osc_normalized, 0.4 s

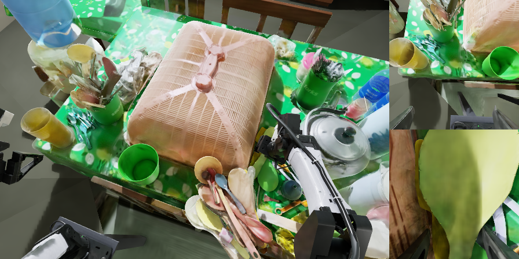R 516 -169 24, 26 16 -95, -8 -98 -19, 62. L 178 423 314, 56 -1 -83, 0 -100 1, 92. Camera 153 -18 768, 43 16 -89, 34 -94 0

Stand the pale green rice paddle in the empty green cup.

[0.003, 0.028, -0.008, 0.006, 0.006, -0.004, -0.11, 0.000, 0.000, 0.000, 0.000, 0.000, 0.000, -1.00]
